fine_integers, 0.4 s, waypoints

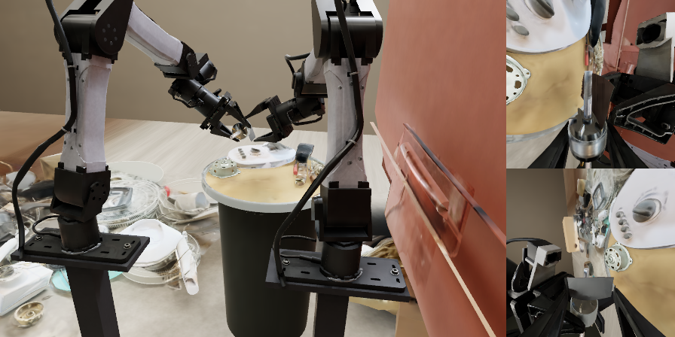R 401 -23 135, 20 86 -47, -5 -47 -88, 59. L 363 1 137, 7 -78 -62, 4 -62 78, 42. Camera -515 -166 404, 91 14 -38, 15 -99 0
40074,-2319,13512,-20557,1723,-1816,5914,36279,133,13673,22432,872,549,4180

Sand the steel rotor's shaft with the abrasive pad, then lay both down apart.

36547,-1326,12557,-20448,1730,-846,1844,36636,162,13698,22505,809,783,24
